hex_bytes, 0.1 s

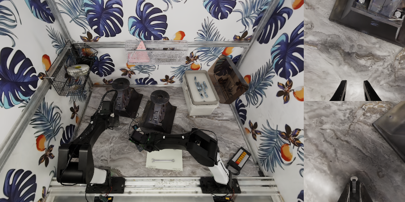R -56 873 379, -21 84 49, 83 -12 55, 16. L -242 797 463, -8 89 44, 98 0 17, 25. Camera 893, 1 78 63, 100 -1 0

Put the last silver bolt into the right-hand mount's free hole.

7F58137E37F37DB7F2D15800800800800800800BAF
